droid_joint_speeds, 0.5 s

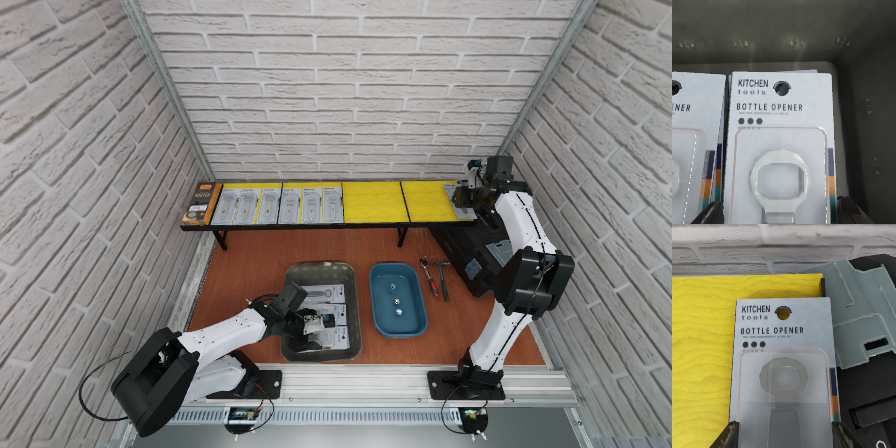R joints -10 111 107 -46 -8 -8, 515 -367 231, 64 4 -77, 3 -100 -2, 52. L joints -38 66 22 -22 27 44, 127 109 36, 0 -58 -82, -100 -2 2, 59. Camera -124 61 886, 63 -1 -78, 0 -100 1

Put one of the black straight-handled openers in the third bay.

[0.00, 0.00, 0.01, -0.01, 0.00, 0.00, 0.45, 0.00, -0.01, 0.00, 0.01, -0.01, -0.02, 0.33]
